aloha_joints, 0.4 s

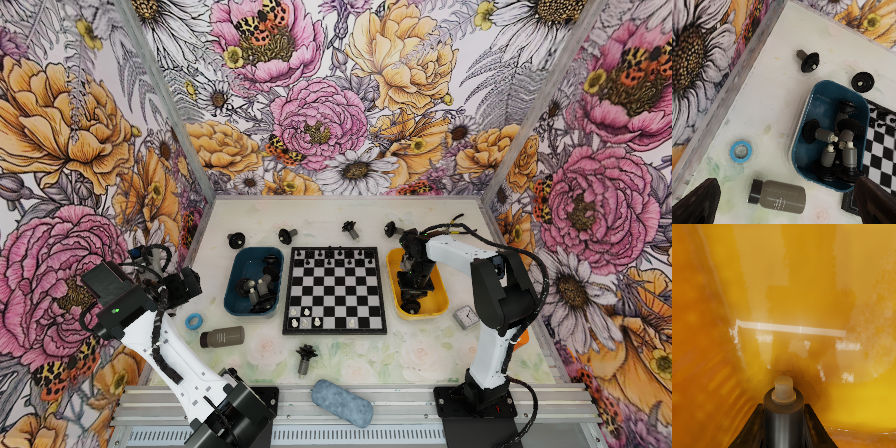R joints 19 110 73 -60 -11 16, 283 -173 28, -19 13 -97, 2 -99 -14, 26. L joints 51 56 64 -64 29 16, 207 435 255, 69 9 -72, 35 -91 22, 92. Camera -129 61 887, 64 -1 -77, 0 -100 1
[0.893, 0.971, 1.126, -1.114, 0.497, 0.284, 1.00, 0.328, 1.921, 1.265, -1.044, -0.195, 0.282, 0.28]

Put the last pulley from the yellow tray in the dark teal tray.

[0.893, 0.971, 1.126, -1.114, 0.497, 0.284, 1.00, 0.343, 1.862, 1.469, -1.291, -0.196, 0.278, 0.00]
